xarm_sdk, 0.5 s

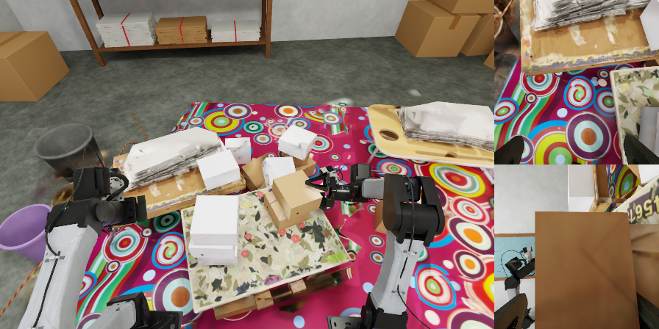R 405 -186 319, 16 98 -13, 1 -13 -99, 91. L 243 364 424, 55 13 -82, 22 -98 0, 92. Camera -128 1 1026, 68 3 -73, 3 -100 -2
right.set_servo_cartesian([405.3, -186.2, 318.9, -97.3, -2.0, -9.2])
right.set_gripper_position(841)
left.set_servo_cartesian([243.1, 363.8, 424.2, -179.9, -34.5, 12.7])
left.set_gripper_position(848)

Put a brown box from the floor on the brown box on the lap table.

right.set_servo_cartesian([419.5, -210.1, 323.8, -97.6, -3.1, -9.2])
right.set_gripper_position(847)
left.set_servo_cartesian([242.9, 363.8, 424.1, -179.9, -34.4, 12.7])
left.set_gripper_position(850)
